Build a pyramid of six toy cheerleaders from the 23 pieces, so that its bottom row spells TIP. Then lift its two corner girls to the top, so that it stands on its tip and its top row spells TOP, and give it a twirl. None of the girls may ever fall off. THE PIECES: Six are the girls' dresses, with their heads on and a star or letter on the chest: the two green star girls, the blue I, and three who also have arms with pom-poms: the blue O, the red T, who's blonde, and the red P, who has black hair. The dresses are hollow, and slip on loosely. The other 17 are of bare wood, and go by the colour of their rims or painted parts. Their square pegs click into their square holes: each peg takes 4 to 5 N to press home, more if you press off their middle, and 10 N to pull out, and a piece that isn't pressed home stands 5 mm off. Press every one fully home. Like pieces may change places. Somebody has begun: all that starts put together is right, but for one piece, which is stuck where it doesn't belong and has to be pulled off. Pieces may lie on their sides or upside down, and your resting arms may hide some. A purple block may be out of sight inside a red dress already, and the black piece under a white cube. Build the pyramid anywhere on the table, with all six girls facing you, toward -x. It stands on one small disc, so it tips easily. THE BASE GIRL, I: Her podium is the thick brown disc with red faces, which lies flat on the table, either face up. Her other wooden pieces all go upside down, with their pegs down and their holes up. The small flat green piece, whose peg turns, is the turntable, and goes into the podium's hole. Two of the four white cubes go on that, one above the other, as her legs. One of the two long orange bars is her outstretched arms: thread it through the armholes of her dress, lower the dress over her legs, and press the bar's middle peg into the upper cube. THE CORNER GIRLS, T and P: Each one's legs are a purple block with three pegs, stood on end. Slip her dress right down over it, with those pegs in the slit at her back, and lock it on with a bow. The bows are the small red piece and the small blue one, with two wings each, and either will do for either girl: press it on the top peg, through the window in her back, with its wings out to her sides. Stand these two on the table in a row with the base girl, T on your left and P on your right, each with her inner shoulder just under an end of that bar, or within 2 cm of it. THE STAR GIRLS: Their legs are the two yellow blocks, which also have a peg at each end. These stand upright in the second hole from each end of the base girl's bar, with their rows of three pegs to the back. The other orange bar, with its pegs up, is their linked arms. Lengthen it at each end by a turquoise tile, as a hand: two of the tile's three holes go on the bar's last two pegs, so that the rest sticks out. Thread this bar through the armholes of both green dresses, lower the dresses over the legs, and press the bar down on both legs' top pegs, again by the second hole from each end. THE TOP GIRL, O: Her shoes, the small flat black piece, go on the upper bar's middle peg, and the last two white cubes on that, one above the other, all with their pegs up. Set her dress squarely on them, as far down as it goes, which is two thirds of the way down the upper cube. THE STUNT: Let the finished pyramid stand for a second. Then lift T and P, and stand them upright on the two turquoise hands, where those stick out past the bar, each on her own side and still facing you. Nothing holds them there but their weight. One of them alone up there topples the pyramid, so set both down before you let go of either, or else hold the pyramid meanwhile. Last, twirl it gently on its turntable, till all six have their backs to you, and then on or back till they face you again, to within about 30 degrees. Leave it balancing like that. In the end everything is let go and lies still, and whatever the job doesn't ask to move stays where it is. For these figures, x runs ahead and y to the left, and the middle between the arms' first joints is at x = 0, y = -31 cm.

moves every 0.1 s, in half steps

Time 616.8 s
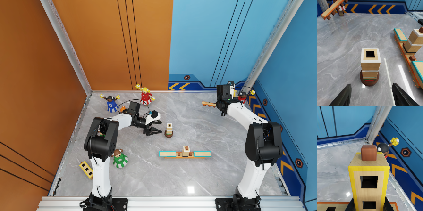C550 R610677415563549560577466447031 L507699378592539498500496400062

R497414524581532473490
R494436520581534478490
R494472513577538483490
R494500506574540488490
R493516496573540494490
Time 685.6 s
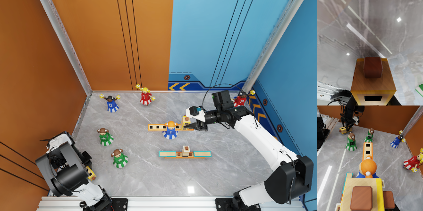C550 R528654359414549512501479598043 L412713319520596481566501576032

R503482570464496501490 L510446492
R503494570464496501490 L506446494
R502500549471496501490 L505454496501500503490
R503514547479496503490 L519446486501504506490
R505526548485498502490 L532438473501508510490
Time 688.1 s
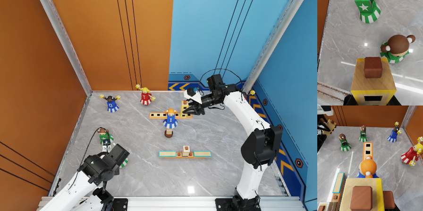C550 R529656379414551504503496600043 L441688321472584547596522518032

R500512504 L541452540558514499490
R500512504 L544450535557514496490
R499508502 L553448532557516489490
L560444529556518483490
R499492497 L571448531552520478490
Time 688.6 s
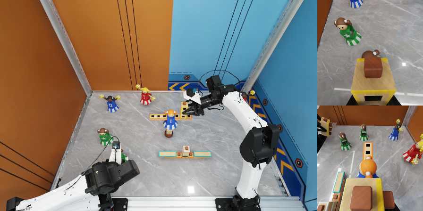C550 R529659380414552502502499600043 L453682325487568572599517503032

R498490499 L577454535548520474490
R498490499 L562462533538514477490
R498490499 L568470539534514477490
R498492499 L579476543532518480490
R499492497 L592482545532522480490
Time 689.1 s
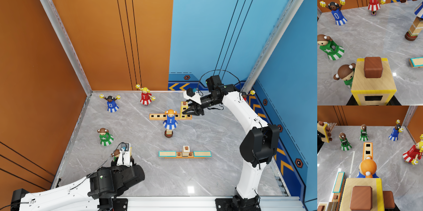C550 R529659380414551502502499600043 L467682330503556583599507491032

R499492497 L577474539526518481490
R501492498 L578476545523514482490
R501494498 L579482551522512481490
R500494500 L585494552519514481490
R500494500 L573490542516514482490
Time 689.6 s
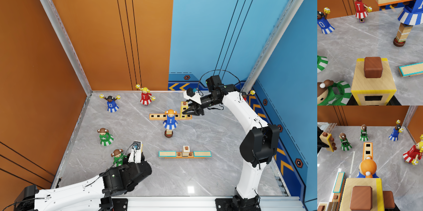C550 R529659379414551502502499600043 L478687337510550586599507484032

R500494500 L560484540516510479490
R500494500 L545484538516506479490
R500494500 L535488539516502482490
R500494500 L529492533514502485490
R500494500 L528486530514502485490
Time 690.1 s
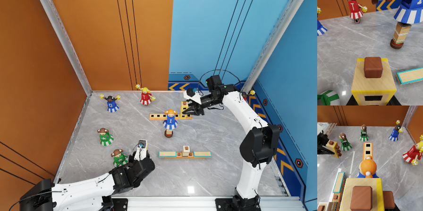C550 R529659379414551502502499600043 L483692342512548587598505483032

R500496500 L526480526512502484490
L523478524512502484490
L521480523511502486490
L519484522512502489490
L518484521512502489490
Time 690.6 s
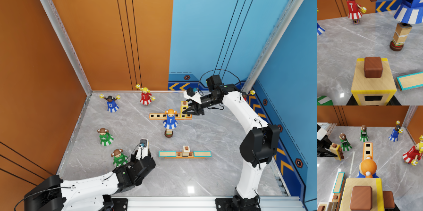C550 R529658379414551502502498600043 L484694344513546588599504483032

L517478518512502489490
L515472514510502488490
L516470512510502488490
L511472512509502489490
L511472512508500491490
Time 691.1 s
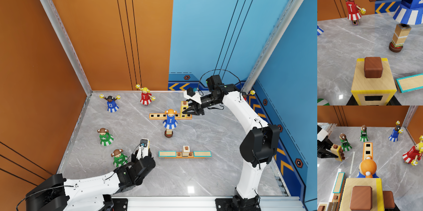C550 R529658379414551502502499600043 L485694345514545588599503483032

L510474511508500491490
L511474509508500491490
L511474509508500491490
L511474509508500491490
L511474509508500491490
L511474509508500491490
L511474509508500491490
L511474509507500493490
L507478507506500494490
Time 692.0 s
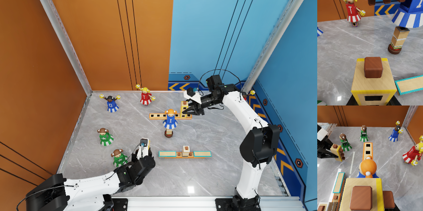C550 R529658379414551502502498600043 L486693346515543589599501483032

L506482506505500496490
L504484505505500496490
L504484505
L504486505
L502488504
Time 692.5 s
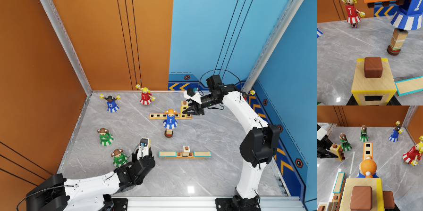C550 R529658379414551502502498600043 L486693346515542589598501483032

L502488504
L502488504
L501490503
L502488504
L502490504
L501490503
R499504502502500501490 L501490503
R498508503503500502490 L501490503
R498514503 L501490503
R499520502 L501490503
R500524500 L501490503
